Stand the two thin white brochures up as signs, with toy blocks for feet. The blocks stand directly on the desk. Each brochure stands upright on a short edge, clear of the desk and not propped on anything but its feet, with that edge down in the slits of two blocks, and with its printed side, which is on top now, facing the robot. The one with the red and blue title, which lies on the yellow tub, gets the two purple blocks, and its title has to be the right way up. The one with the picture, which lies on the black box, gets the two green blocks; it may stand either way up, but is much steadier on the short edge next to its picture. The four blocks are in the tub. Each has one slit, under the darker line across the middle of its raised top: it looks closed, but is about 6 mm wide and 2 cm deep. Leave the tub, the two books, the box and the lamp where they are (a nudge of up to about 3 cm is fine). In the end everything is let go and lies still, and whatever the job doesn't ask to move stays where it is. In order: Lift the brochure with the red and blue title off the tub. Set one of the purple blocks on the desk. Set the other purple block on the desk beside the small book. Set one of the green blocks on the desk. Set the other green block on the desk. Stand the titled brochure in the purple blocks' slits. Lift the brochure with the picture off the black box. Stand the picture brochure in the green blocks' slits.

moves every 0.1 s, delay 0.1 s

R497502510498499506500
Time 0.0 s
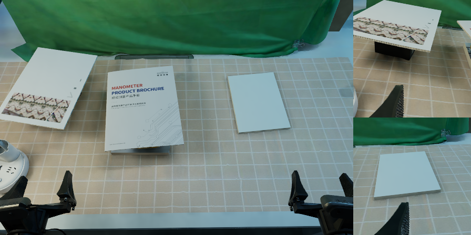C559 R581643299509521597600501491100 L425647299492522597599491511100

R493503520495499511500
R491503528495499516492
R489502532496499518492
R487500535497500520491
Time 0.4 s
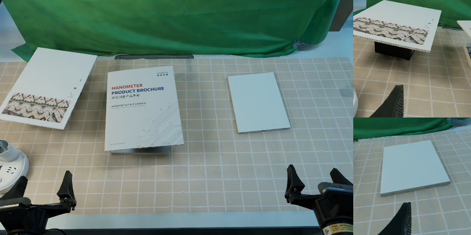C559 R579647304505530595599511491095 L425647299492522597599491511100

R485501538497500521494
R481503537496500522492
R478504536496501523494
R472505532496502524492
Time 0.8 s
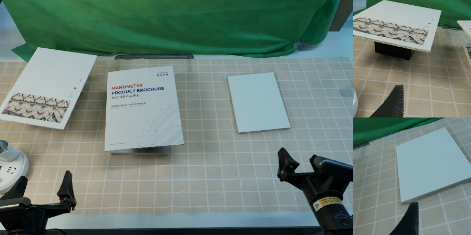C559 R574650315497538592594533489084 L425647299492522597599491511100

R469505528496503524494
R466505522496504523492
R463505518495505522494
R460504512495506520492
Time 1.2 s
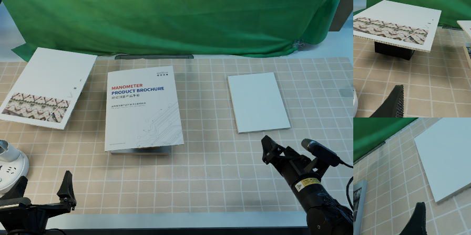C559 R565653323489543590583554485075 L425647299492522597599491511100

R459503509495506519494
R472500506497505513500
R471500503498505512494
R465500501497506513494
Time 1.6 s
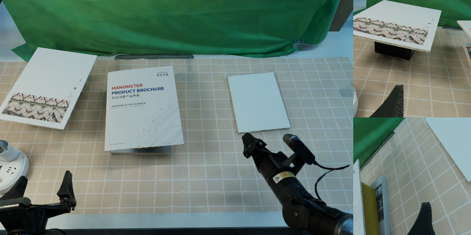C559 R550656325484547587568569475065 L425647299492522597599491511100

R466500500497506513500
R465500499497507513494
R462501497497507513494
R460501496497507513500
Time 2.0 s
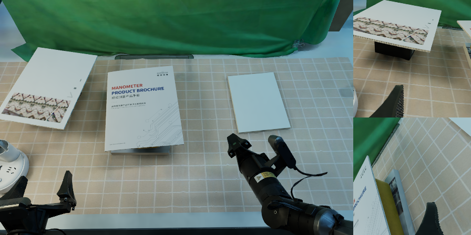C559 R538657324482549585555577468057 L425647299492522597599491511100

R460501496497508513494
R459501496498509513494
R458502496498509513500
R471501497499506509500
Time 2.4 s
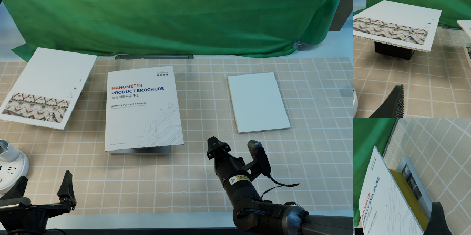C559 R526658322482550585542582461051 L425647299492522597599491511100

R471502498500507508495
R466503498501508509495
R459504498501509511500
R471503498501506508500
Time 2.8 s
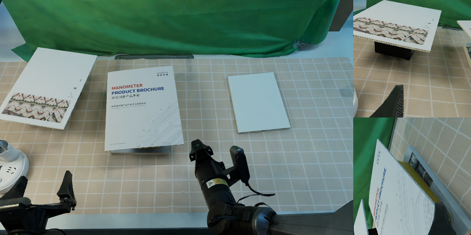C559 R513660321483549586528586457046 L425647299492522597599491511100

R475503499503507508494
R476504500504508507494
R475503500505508508500
R478503500504507507500
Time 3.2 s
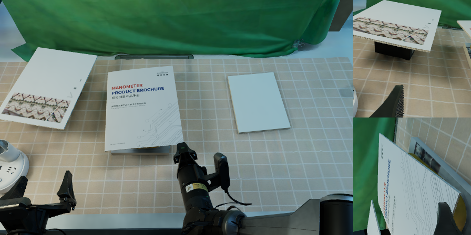C559 R503661321486545588516589457040 L425647299492522597599491511100

R485501500504505504500
R488501500504505504500
R490501500505505503500
R490501500505505504500
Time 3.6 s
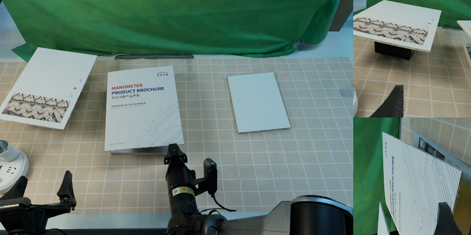C559 R498663320489542590508591459040 L425647299492522597599491511100

R490501500505505503500
R491501500505505503500
R491501499505504503500
R492501499504504503500
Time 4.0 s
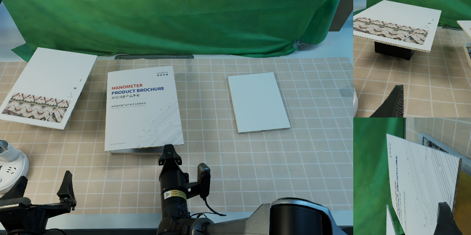C559 R495663321492538592503593462040 L425647299492522597599491511100

R495500500503503502500
R497499500
hold
hold
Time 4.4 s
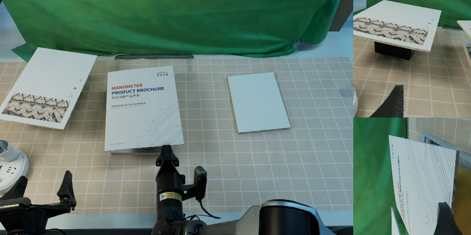C559 R493664320494535593499594465040 L425647299492522597599491511100

hold
hold
hold
hold
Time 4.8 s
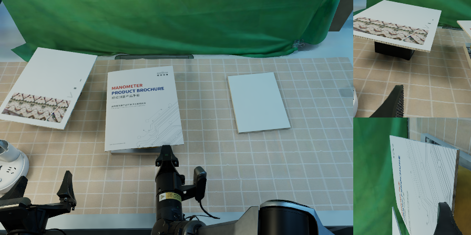C559 R493664320495534594499594465040 L425647299492522597599491511100

hold
hold
R499500512502500500491
R498501524504501499491
R498501532504502499490
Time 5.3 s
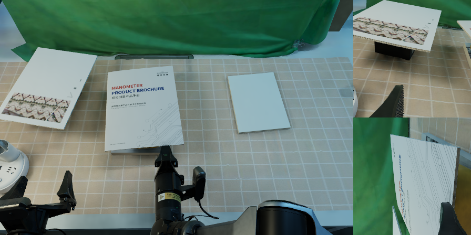C559 R493664321495533594499594466034 L425647299492522597599491511100

R500500538505502500494
R501499526503501500487
R500500514502500500490
R499500505500499500495
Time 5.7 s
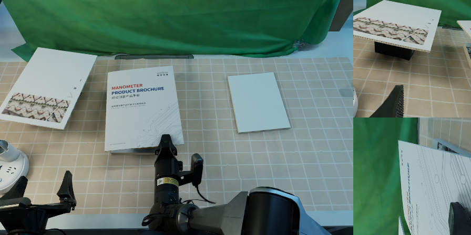C559 R493664331497529596498596471019 L425647299492522597599491511100

R499501503
R499502502
R499502502
R499498502501499500493
R500495501503500500493
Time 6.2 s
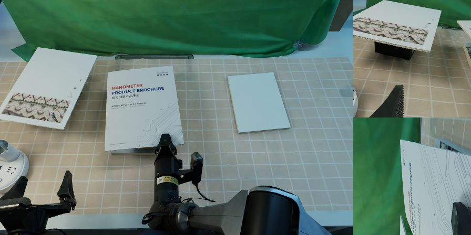C559 R493664332497528596499596472015 L425647299492522597599491511100

R500488500502500500494
R500481500
R500474500502500500490
R501469500502500500491
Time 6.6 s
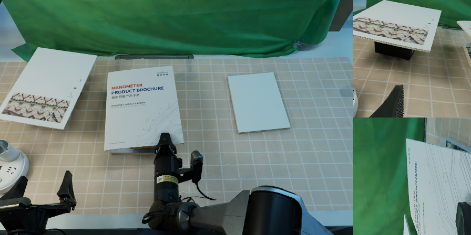C559 R492660332497526597499597474008 L425647299492522597599491511100

R501475499500500500494
R501483498499500499495
R501491497
R502497497
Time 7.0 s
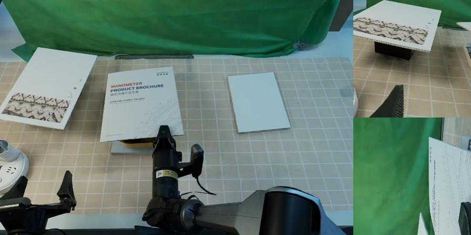C559 R492652333497523597499597477004 L425647299492522597599491511100

R502499498
R502500498
R502500498
R502500498
R502500498
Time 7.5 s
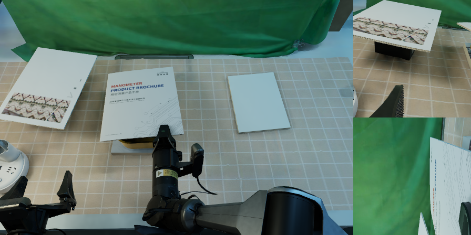C559 R492651333497523597499597477004 L425647299492522597599491511100

R501501499
R501502499
R501502499
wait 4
R503487500501498500497
R506472501502496500497
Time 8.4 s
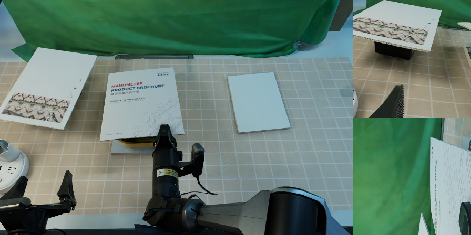C559 R493651332497524597498597476004 L425647299492522597599491511100

R509460502503495500497
R506464503504496501497
R512460506505497502497
R520456508506496503497
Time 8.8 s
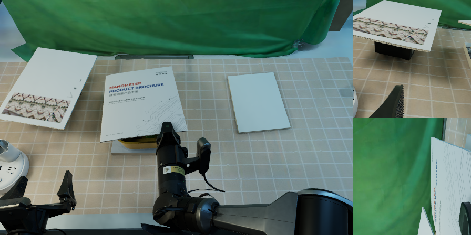C559 R495644331492527596501596473004 L425647299492522597599491511100

R525451509506495502497
R519458508506496502497
R519458507506495502497 L501498505496501500495
R521457507506494502497 L501495510492501499495
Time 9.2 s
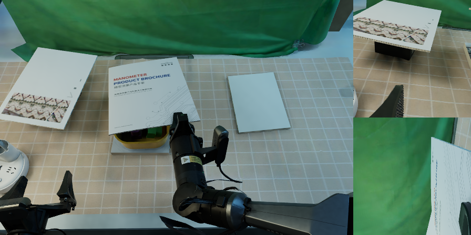C559 R502635333487527595500596473004 L425647299492523597599491511099

R526453508506494502497 L502490514491501499500
R520460507506496502497 L502485512495501499500
R521460506506496501497 L503485516494502499493
R524458505506495501497 L504485520492502499493
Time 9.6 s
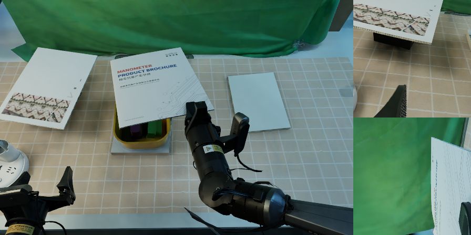C559 R509626334481527594500596473004 L425647302492535593599491511094

R528454506506494501497 L505484524490503498500
R522461505506496502497 L504485519494502499500
R523462504507496502497 L507487521492503498492
R526462504506495502497 L510489524489503498492
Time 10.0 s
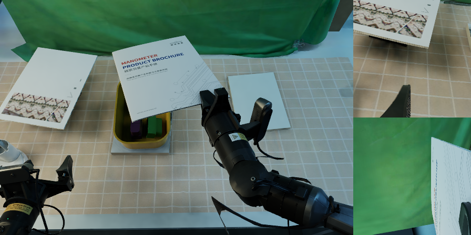C559 R515617335475525594501597474004 L425645307494544590599492510089

R531457504507494502497 L512489528486504497500
R523463504507496502497 L509491521490502498500
R523465502507496502497 L514493523489503498490
R526465502507495502497 L520495528487503498490
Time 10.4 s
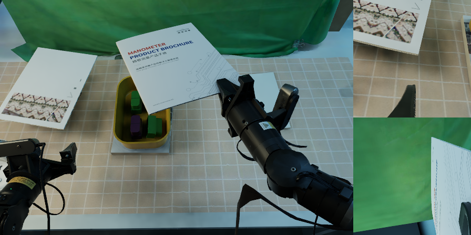C559 R524608336468521592500597477004 L429642315499557582599491507079

R528463502507495502497 L522494531486503498495
R527463501507495502497 L526495530486502499491
R525465500507495501497 L530496528486502500491
R524463500508495502497 L533497528487501500500
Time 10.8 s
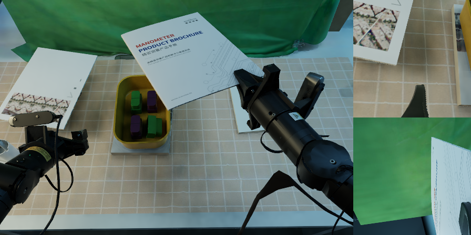C559 R532602337463518591500598480004 L437642325503569572599490505066

R518467499507497502497 L524497521490500500500
R516466498507497503497 L526499520491499501492
R518465498507497503497 L531498520491499501492
R522463497508496502497 L536498523490498502500
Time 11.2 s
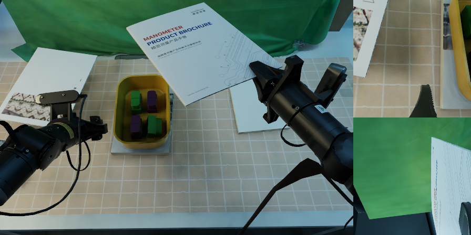C559 R538596337458515590498598483004 L446643332503579562600492505058

R517467496507497502497 L528498517493498502500
R516467496507497501497 L529499516493498502492
R518466496507497502497 L532499517492498502492
R519465495507497502497 L535499519492498502500
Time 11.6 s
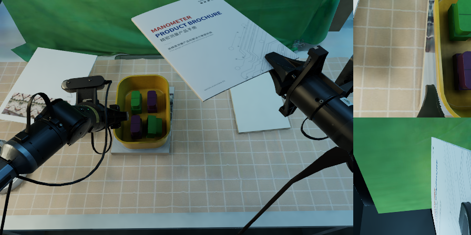C559 R543591337455512589498599486004 L455643337501584555600495507052

R515469495507498502497 L529499515493498502500
R513471495506498502497 L525500512494498502493
R513473495506498502497 L522500510495498501493
R512475496506498501497 L520499508496499501500
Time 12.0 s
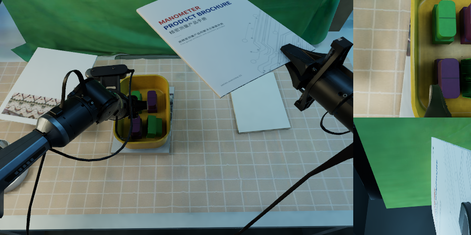C559 R549585336451507587496599490004 L466644343497588547600499508043

R510477497505499501497 L518499506496499501500
R508479497505499501497 L515498505497499500500
R508482499504499502497 L513498504497498500500
R507483499504500502497 L512498503
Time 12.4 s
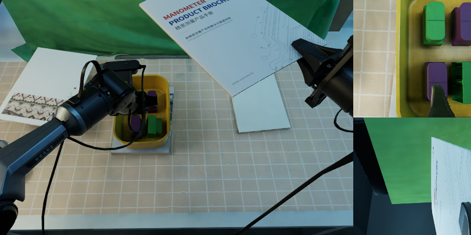C559 R552581335449504586496600493004 L470644346495590544600501508042

R507484500503500501497 L512498503
R507485501503500501497 L511498503498499500500
R507485501503500501497 L511498503
R506488501 L508498502
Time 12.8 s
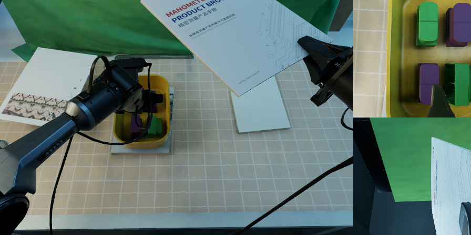C559 R553579335448503585496600494004 L473645347495591542600502509042

R504489501 L506498500
R503489502 L504497500
R503489502 L504497499
R503489502 L504497500
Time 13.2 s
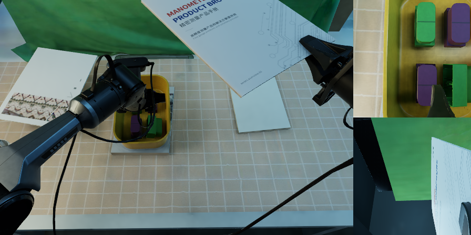C559 R554579335448502585496600495004 L474645348494591541600502509042

R503489502 L504497500
R503492501 L503498499
R503495501
R502498501
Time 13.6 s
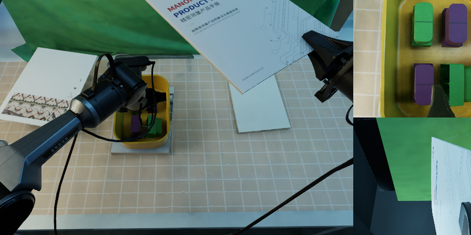C559 R554577335448501585496600497004 L475644347494591541600502510042

hold
hold
hold
L495514501
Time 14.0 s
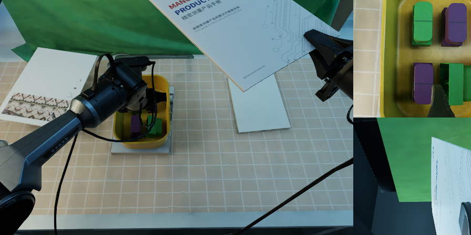C559 R554576335448500586495600497004 L475644347495591541600502510042

L490528501499501500500
L487536502499502500500
L485540503
L487539503501502500500
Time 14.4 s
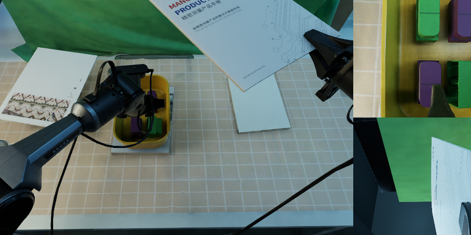C559 R554576335448500586495600497004 L473652347495592540600501509042

L489537503
L491526503
L493521505501502500500
L495519505
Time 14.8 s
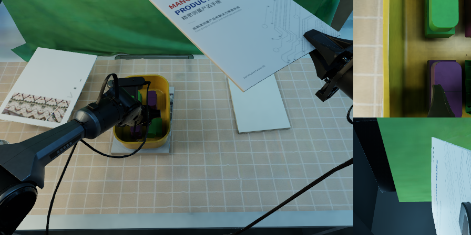C559 R554576335448500586495600497004 L471662347496592540600501507042

L495519505
L495517504
L495514504
L495513504
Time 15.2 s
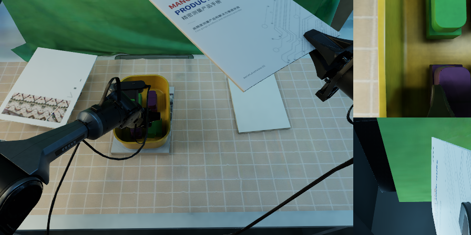C559 R554576335448500586495600497004 L471667348497592540600500506042

L495513503
L495513503
L495512502
L495509502
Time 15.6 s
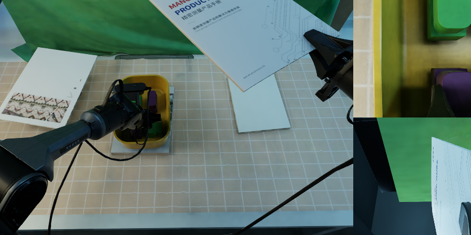C559 R554576335448500586495600497004 L471670349497592540600500506042

L495506501500500501493
L495505501500500501493
L495504501
L495503501
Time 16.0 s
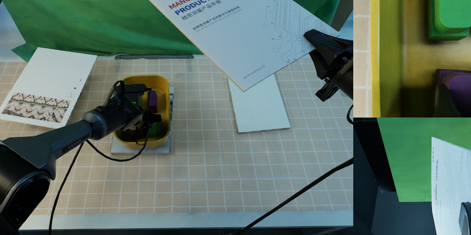C559 R554576335448500586495600497004 L471671349497592540600501506035

L495503501
L496503500
L497502500500500500478
L499501500500500500478
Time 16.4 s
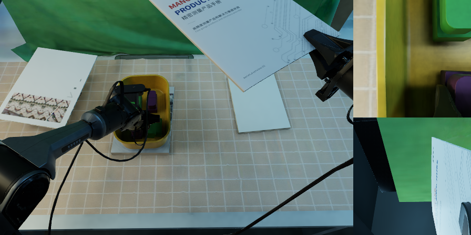C559 R554576335448500586495600497004 L469672349496591540600501506030

L499500500500500500488
L500500499500500500488
L500500499500500500488
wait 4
L499478502501500501490
L499456505
L500437504
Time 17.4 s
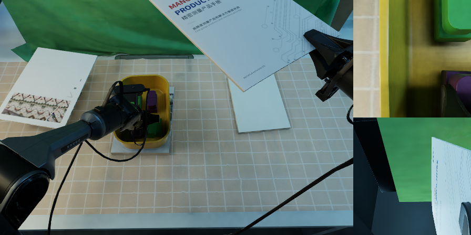C559 R554576335448500586495600497004 L469670350496591541600502506025

L502427501
L517434493500500498490
L532442487500501497490
L544461484500502496490
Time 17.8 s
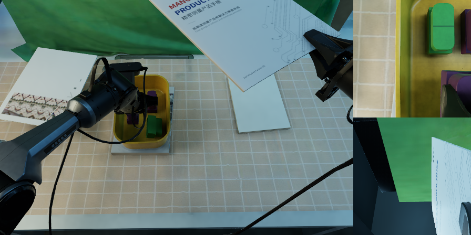C559 R554576335448500586495600497004 L471651351495591541600503507025

L547475485500501496490
L546485487500500496490
L546494488
L545497489500500498490
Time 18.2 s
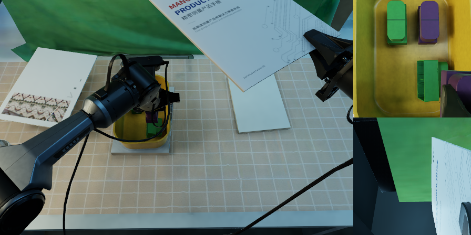C559 R554576335448500586495600497004 L485643346499591541600499506025

L544498489501500498490
L542504489
L541510489
L539514490
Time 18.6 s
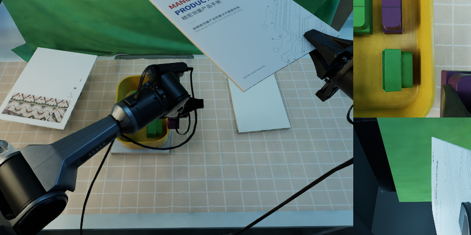C559 R554576335448500586495600497004 L499645342500591541600497506025

L533521490500500501490
L528527491
L524530492500500501490
L521533493500500501490
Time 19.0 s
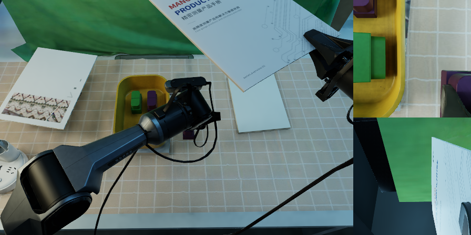C559 R554576335448500586495600497004 L508654339498591541600499507025

L516536493
L513534493
L510524495501500501490
L508519496
